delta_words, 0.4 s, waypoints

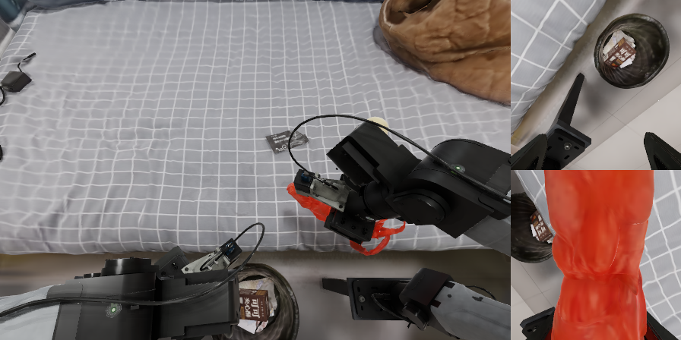R 157 444 105, -14 99 10, 42 -3 90, 60. L -121 468 -35, 1 100 2, 66 1 -75, 91. Camera 1113, -1 91 41, 100 1 0

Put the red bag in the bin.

R right 7 down 1 near 10 tipnear 1 ccw 7 tipleft 2 close 6 L left 37 up 21 away 54 ccw 10 tipright 1 open 1
